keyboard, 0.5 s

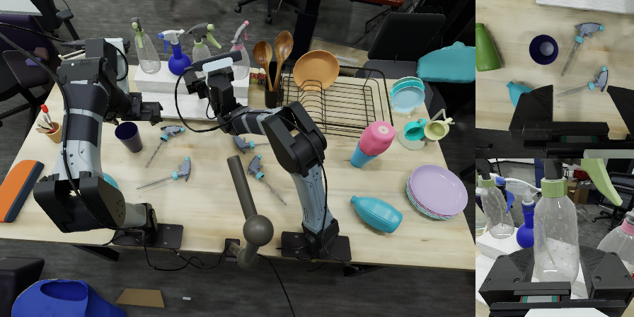R -104 645 709, -33 8 94, 94 -6 34, 69. L -283 618 473, -2 94 33, 100 2 2, 92. Camera 849, 1 87 49, 100 -1 0

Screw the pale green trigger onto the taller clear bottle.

R> a15 f37 w43 i4 e13 j3 x40 L> a93 f62 s36 k18 q23 l6
